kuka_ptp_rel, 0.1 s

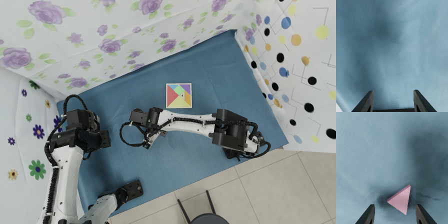R joints 57 127 95 -59 0 -73, 227 35 24, -1 -2 -100, 77 64 -2, 54. L joints -6 87 61 -65 0 0, 246 286 102, -2 1 -100, -10 -99 -1, 52. Camera 141 25 807, 18 -7 -98, -36 -93 0

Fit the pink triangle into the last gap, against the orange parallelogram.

R: PTP_REL {A1 -0.02, A2 0.25, A3 -0.06, A4 0.27, A5 0.00, A6 -0.01}
R: GRIP(54.3)
L: GRIP(53.0)
